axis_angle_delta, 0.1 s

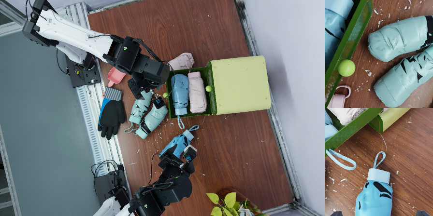R 304 -175 182, 55 41 -72, 60 -80 0, 63. L 245 74 185, 9 -38 -92, -95 -30 3, 58. Camera 269 -38 915, 1 6 -100, 97 -25 -1

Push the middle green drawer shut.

right rotation: 0.21 -0.98 -0.03 0.1; gripper: 6.4
left position: -0.4 0.3 -2.5; rotation: -0.27 -0.42 0.87 24.7; gripper: 5.8
